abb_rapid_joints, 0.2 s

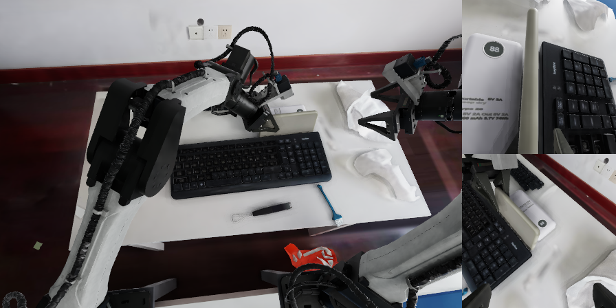R joints -41 118 91 -68 -50 -95, 366 -377 160, 46 61 -64, 79 -61 -2, 89. L joints -33 149 116 -35 48 34, 399 -177 52, -19 -77 -61, -93 -5 35, 25. Camera 72 -9 599, 41 -8 -91, -9 -100 4
T_ROB_R: MoveAbsJ [-40.8,117.7,91.2,-68.5,-50.0,-95.3], vmax, fine, tool0;
T_ROB_R: g_MoveTo 88.6;
T_ROB_L: MoveAbsJ [-33.0,148.7,116.3,-34.9,48.4,34.1], vmax, fine, tool0;
T_ROB_L: g_MoveTo 25.2;

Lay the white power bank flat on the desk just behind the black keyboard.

T_ROB_R: g_MoveTo 89.2;
T_ROB_L: MoveAbsJ [-32.6,149.8,121.7,-39.1,48.1,35.0], vmax, fine, tool0;
T_ROB_L: g_MoveTo 38.2;
